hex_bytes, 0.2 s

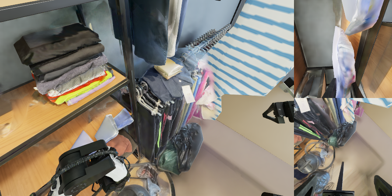R 484 412 283, -3 89 46, 100 1 5, 94. L -288 688 218, -74 16 65, 17 98 -4, 22. Camera 727, 0 75 66, 100 0 0

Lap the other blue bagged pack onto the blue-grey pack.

8008008008008008000008027FA7FE8037FF80AFFF
